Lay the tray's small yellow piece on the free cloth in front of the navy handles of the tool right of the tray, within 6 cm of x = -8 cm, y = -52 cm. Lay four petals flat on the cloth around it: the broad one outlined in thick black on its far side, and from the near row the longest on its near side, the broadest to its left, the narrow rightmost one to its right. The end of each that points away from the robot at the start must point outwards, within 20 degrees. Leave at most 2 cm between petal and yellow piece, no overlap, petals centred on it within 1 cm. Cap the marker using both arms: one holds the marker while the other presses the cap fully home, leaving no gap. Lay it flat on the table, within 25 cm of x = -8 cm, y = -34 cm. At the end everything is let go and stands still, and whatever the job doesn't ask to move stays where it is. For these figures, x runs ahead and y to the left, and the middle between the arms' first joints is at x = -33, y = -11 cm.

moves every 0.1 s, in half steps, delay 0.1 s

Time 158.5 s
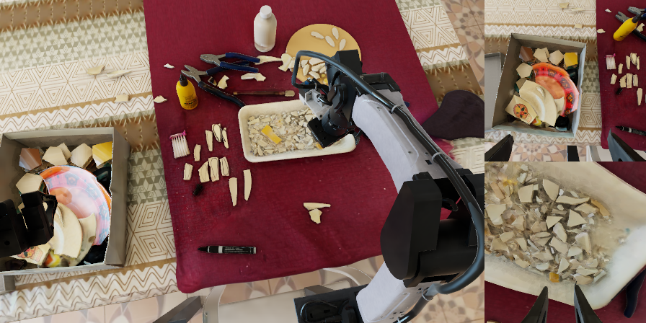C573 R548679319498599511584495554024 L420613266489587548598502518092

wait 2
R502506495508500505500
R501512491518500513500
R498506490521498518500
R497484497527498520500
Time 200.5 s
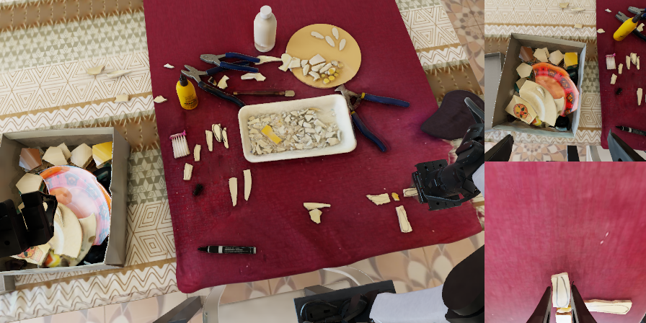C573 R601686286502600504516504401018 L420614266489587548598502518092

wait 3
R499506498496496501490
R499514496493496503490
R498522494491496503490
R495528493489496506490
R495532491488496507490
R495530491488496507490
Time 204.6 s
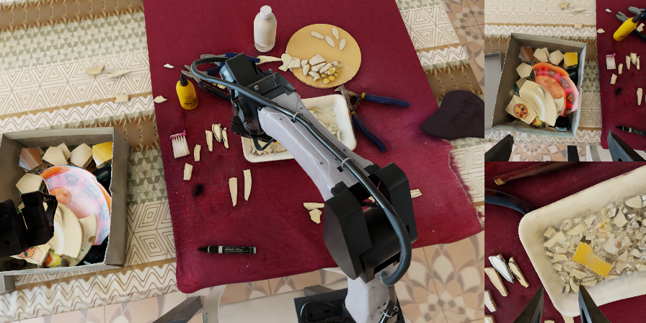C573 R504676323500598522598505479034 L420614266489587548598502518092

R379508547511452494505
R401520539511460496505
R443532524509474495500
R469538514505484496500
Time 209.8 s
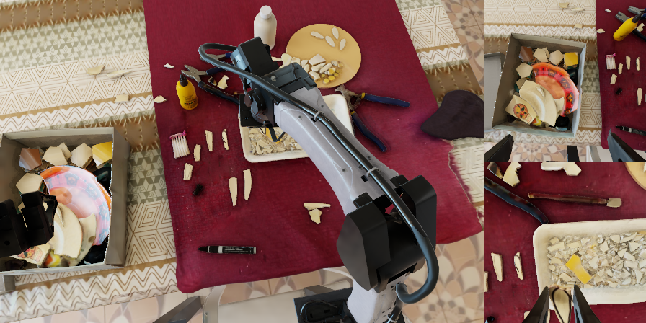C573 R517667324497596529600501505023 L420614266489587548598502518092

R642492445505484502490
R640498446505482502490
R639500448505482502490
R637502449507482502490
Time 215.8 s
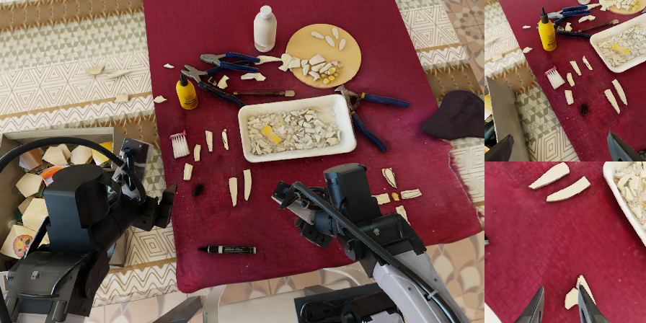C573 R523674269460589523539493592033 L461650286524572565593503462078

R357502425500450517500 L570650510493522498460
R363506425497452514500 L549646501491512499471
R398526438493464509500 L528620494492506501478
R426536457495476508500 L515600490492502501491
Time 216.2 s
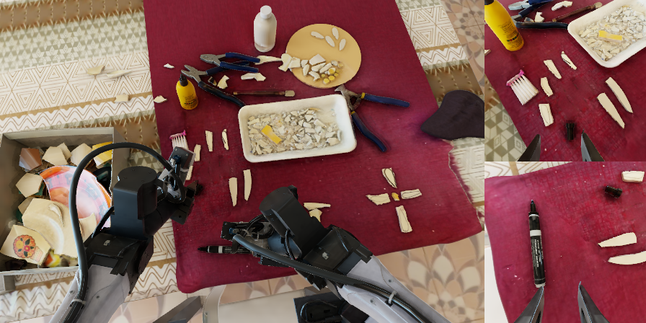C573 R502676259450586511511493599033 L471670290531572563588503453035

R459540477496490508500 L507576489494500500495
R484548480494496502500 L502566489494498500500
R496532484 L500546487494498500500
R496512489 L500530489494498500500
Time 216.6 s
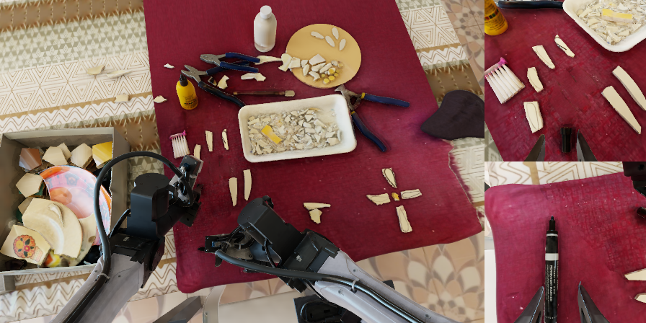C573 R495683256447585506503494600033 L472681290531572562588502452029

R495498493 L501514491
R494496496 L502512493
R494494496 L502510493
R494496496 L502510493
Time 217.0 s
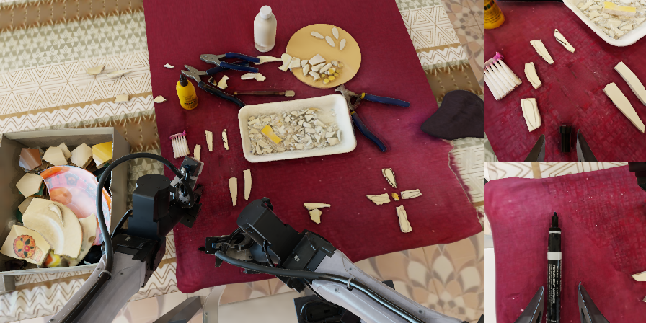C573 R495684255448585506502495600033 L472682289531573561588502453029

R496496495 L500510494
R497496497 L500508496
R497496499 L501504497
R498496501
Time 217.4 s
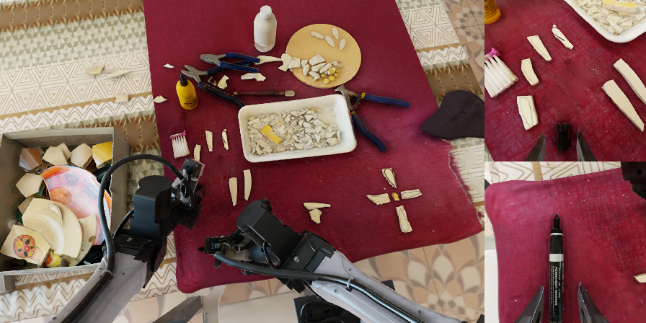C573 R495684254447585505503496600033 L472684289531574560588501453029

R498496501
hold
hold
hold
hold
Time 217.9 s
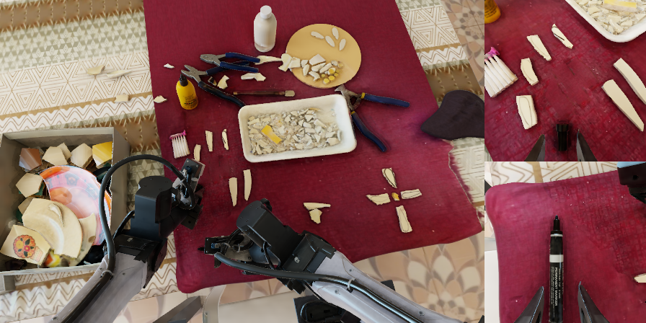C573 R494684255447584505503496600033 L472684288531574560588501453029

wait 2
R506510498499500496500 L499510498496498501500
R512522498495500493500 L497520497494496502500
R513530495492500490500 L495528493492496501500
R515536494491500488500 L495530493490496502500
R512534493491500488500 L497526493492498501500
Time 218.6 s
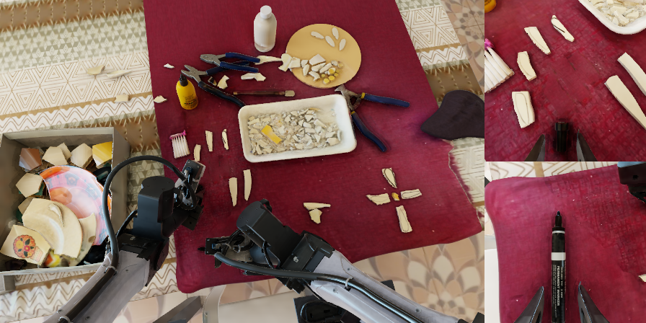C573 R495687254449586503503498600033 L472687288530576557589500454029

R511528494492500490500 L498520494492498501500
R508518499495500493500 L498514494
R507512502 L498514494
R506512500497500497474 L498514494494500502471
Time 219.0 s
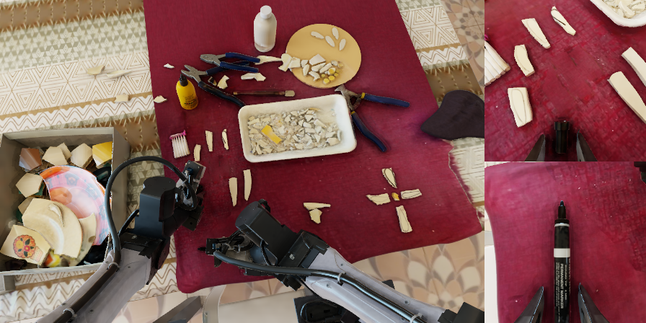C573 R496688253451587502503500600033 L472688288530577557589500454029

R506512500497500497474 L498514494494500502471
R506512500498500494490 L501514491494500500488
R506512500498500494492 L501514491494500500488
R506512500498500494492 L501514491494500500488
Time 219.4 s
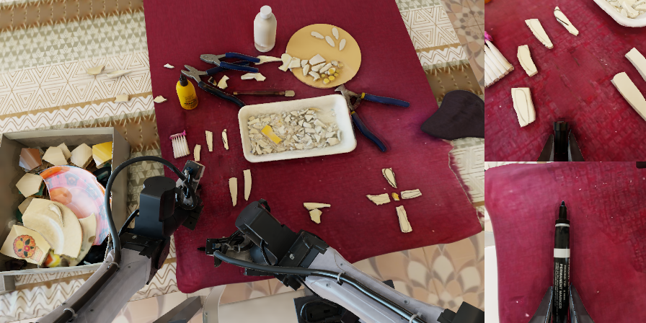C573 R496688253450587501503501600015 L471688288528577558589501455012

R507510502498500494492 L502512493494502500490
R504498505502500499490 L501498497497502499490
R499486509508500504490 L503484501504502499490
R495474510511500507490 L505470507507502497490
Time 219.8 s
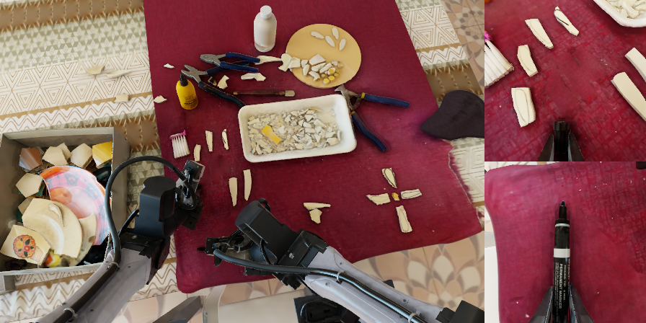C573 R496688253450587500503501600015 L471688288528577558589501455012

R494462513514500510490 L505460509511502496490
R491454516516500513490 L505448513516502496490
R491452516518502513490 L506438517519502495490
R502440516514500508490 L507420508517508494490
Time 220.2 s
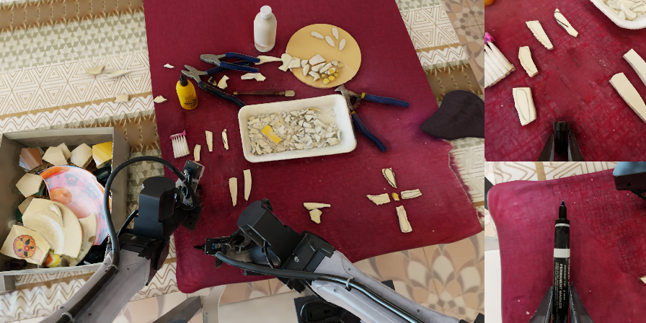C573 R494684254446584504503497600015 L471687288529576559589501455012

R509426518512498504490 L506408500511514494490
R539420552523488500490 L517400470503552486490
R556414586536478499490 L527392453502588476490
R568436590542468499490 L536404435499620468490
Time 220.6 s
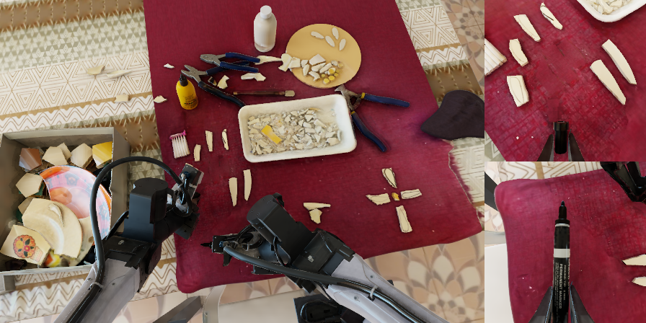C573 R501678257449586506503495600015 L471682280536581546584493446012

R562454581543460501490 L549416426501640461490
R540464556535462502490 L553430448511628462490
R521468539529466502490 L552442472525608463490
R502472523520476503490 L546450504534570470490
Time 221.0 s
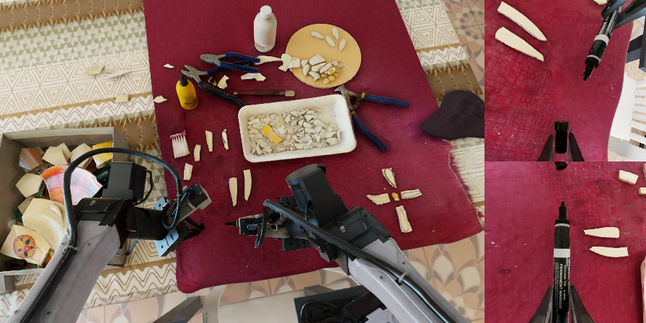C573 R513674268451586512492481598015 L476676263563578496539464415012

R495474515515484505490 L546458521535542479490
R492476512510490505490 L546464526529522485490
R493476511508494505490 L541466525521512488490
R494476513506496504490 L527468526517506489490
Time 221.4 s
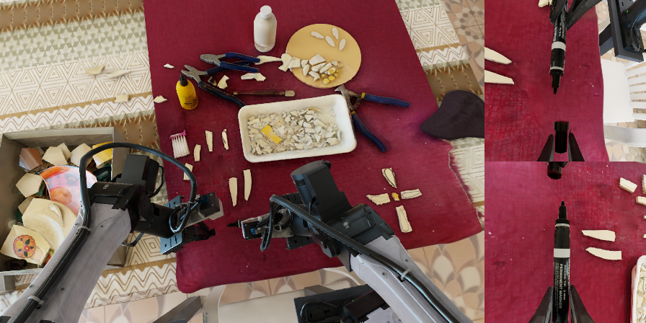C573 R513674269450586512485477596015 L482674261566574486516468407012

R493476511506498504490 L518470525514502491490
R493480511506498504490 L512470527514500491490
R496488506 L512472526514500491490
R499492503 L510470526514500491490
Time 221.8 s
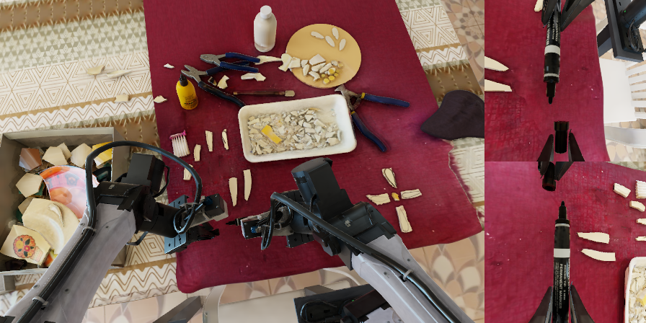C573 R513672270449585513484475595015 L483674261566573486514469406012

R499492503 L510470526512500491490
R499494503 L510476520510500492490
R501496502 L504484511506500493490
L501490504
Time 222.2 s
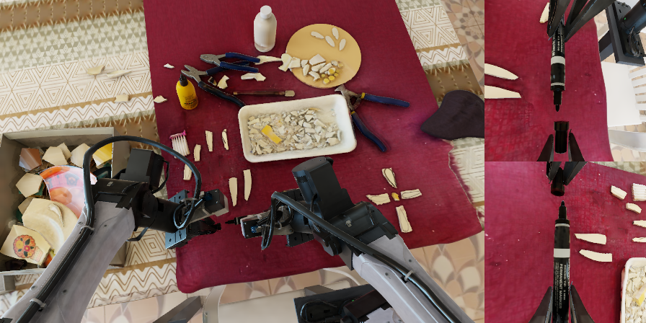C573 R512671270448584514484474595015 L484671264569572488513472405012

L500492504
L499494503
L498496501
hold
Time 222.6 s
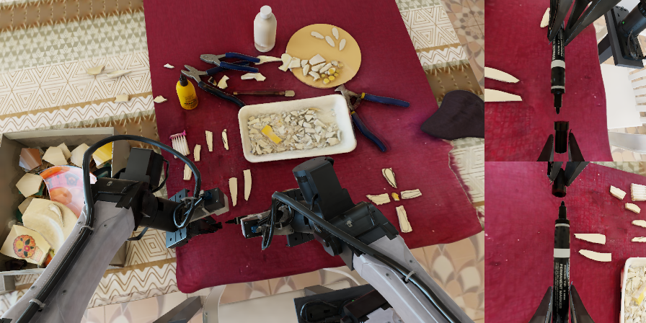C573 R513671270448584514484474595015 L485670264570571489513473405012

hold
L499496503503504501490
L500496504503508503490
L500498504501506502490
L498506501
L497510497
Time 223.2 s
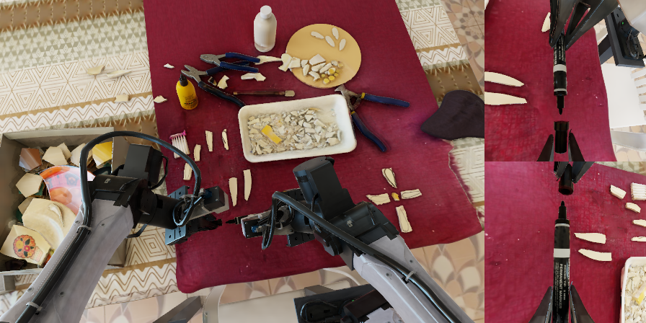C573 R513671270448584514484474595015 L485668266570571490510476404012

L497512497
L497512497
L499512496
L499510496
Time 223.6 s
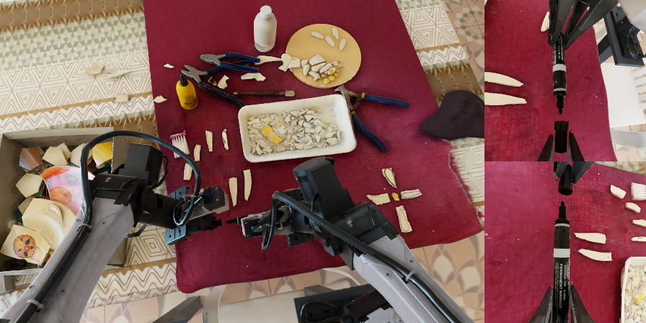C573 R513671270448584514484474595015 L485669266569571489510475404013

L497506499
L497504499
hold
hold
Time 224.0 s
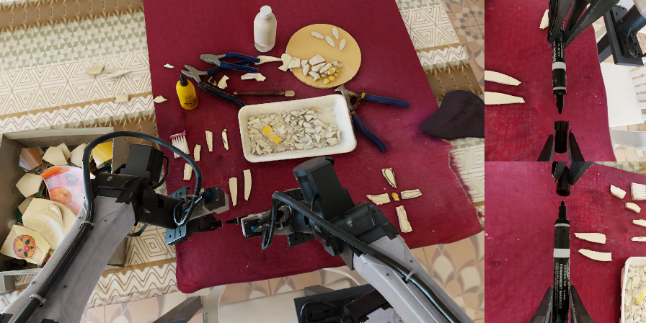C573 R513671270448584514484474595015 L485670265569571488510474404013

hold
L500502500501498502490
L503504501501496504490
L503504501
L503504497
L504502494
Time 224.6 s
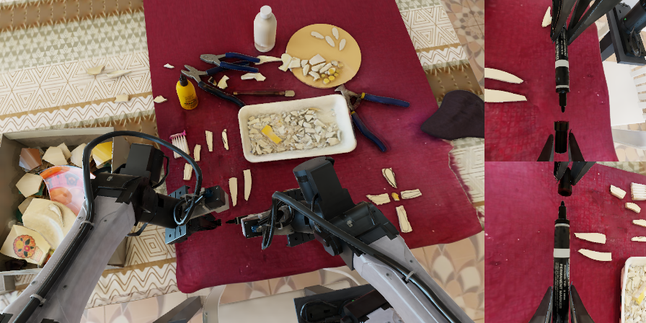C573 R513671270448584514484474595015 L484670266568572489511475404013

L504502492
L502500493
L502500493
L502500493
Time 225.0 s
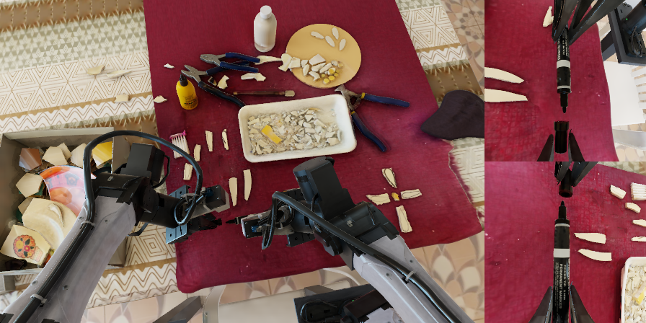C573 R513671270448584514484474595015 L485670266568573489512474404013

L502500493
L500498496
hold
hold
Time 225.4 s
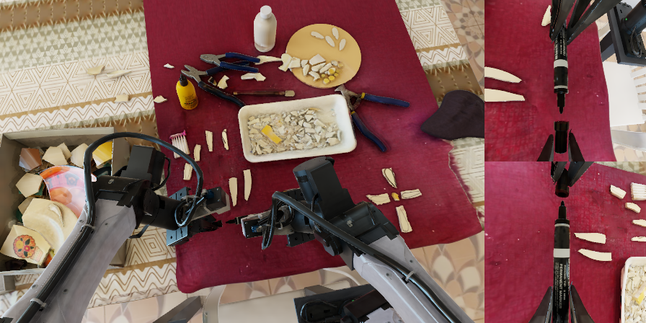C573 R513671270448584514484474595015 L485670265568573489512474404013

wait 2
L507500502
L511500502499498498490
L516500503
L518498502
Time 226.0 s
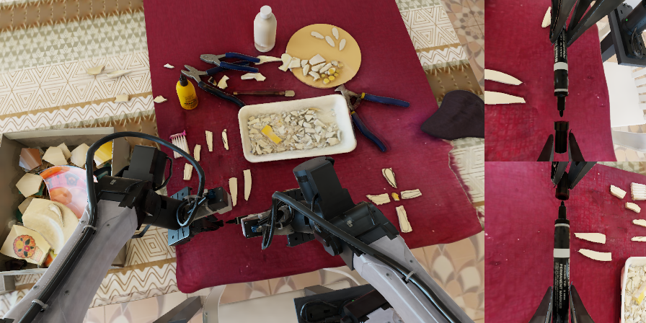C573 R513671270448584514484474595015 L486670265568573490512475404013

L522498502
L522500501
L522500501
L522500502
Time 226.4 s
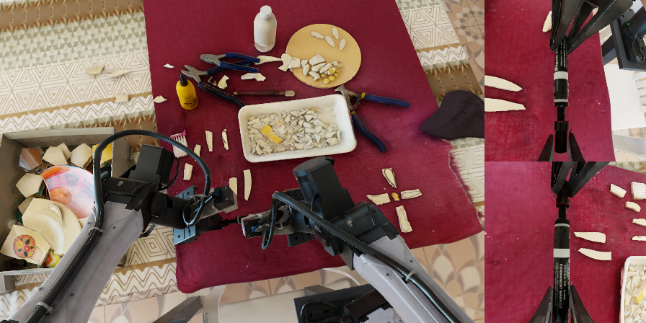C573 R513671270448584515484474595015 L489670266568573490513475404013

L522500502
L525500504
R497498499 L525500504
R495498498 L525498504
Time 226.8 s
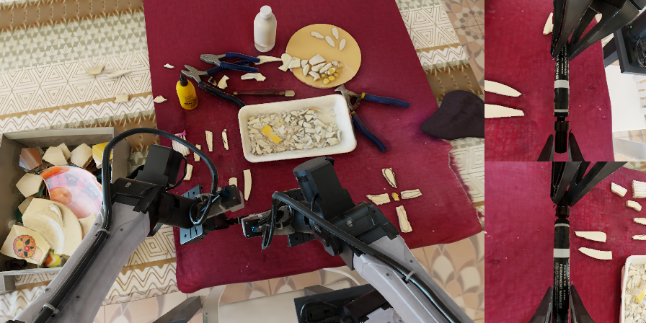C573 R513671270449585515484474595015 L491671266567573491514475404013

R495498498 L520498501
R495498498 L518498502
R495498498 L513498501
R496498500 L513498501
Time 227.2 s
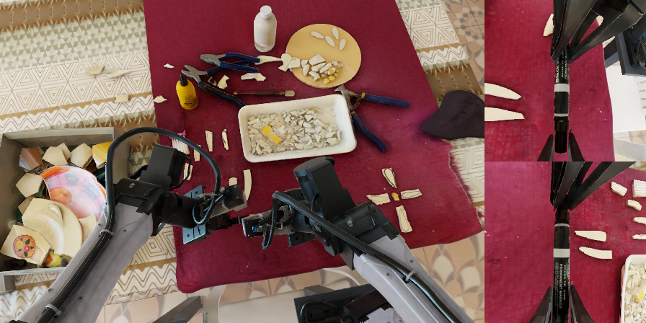C573 R514671270449585515484474595015 L492671266567574491515475404013

R496498500 L513498501
R497498499 L513498501
R497498499 L513498501
R497498499 L513498501
R496498500 L511498502
R495498498 L511496500
R495498498 L511496500
R495498498 L511496500
R495498498 L511496500
R495498498 L509496501
R495498498 L509496501
R495498498 L511496500
R495498498 L511496500
R495498498 L509496501
R495498498 L509496501
R495498498 L502496499
R495498498 L495496498
R495498498 L497496499499502496518
R495498498 L497496499499502496518
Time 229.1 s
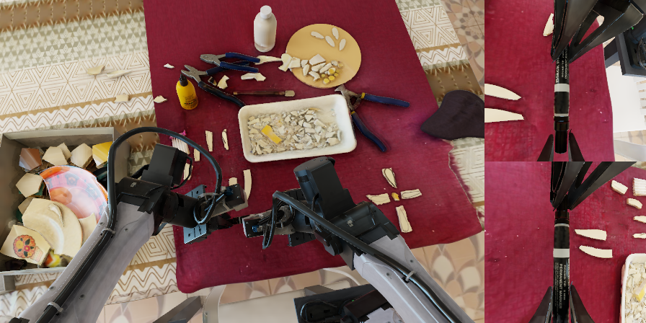C573 R514671271449585515484474595015 L493671267567574490514475404014

R495498498 L498496501500502496514
R511506502499504492490 L491498503
R517510506502506489490 L489498504
R517510506502506489490 L487500505
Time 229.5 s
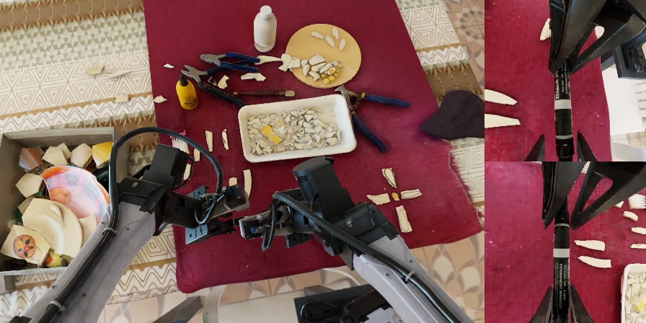C573 R511670269444582512483474595015 L494670266569571489513473404029

R517510506502506489490 L473484508
R515508505501504491490 L461468510
R510504505502502495490 L448446515511494502500
R506502504 L445432514520490503500
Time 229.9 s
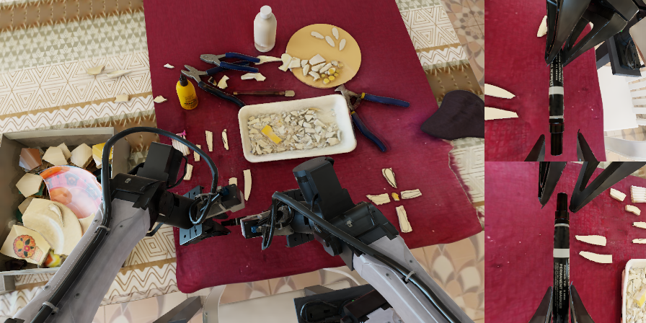C573 R512671270447584513484475595015 L491668265568572487513470405029

R514520508488500496490 L438404506533480509500
R521540511473498495490 L432382502544472514500
R520558514469494497490 L435390498540470517500
R512560515474490503490 L441412496530470517500
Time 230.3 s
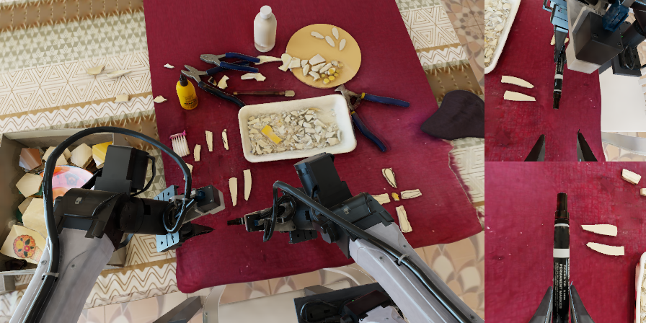C573 R516676271452588506486485598015 L483652265568574505521487403029

R501546508486490507490 L453452500516476513500
R493536509493492511490 L463474503509480512500
R488518507500494511490 L474488505505484509500
R492512496497494510490 L481492505502488506500
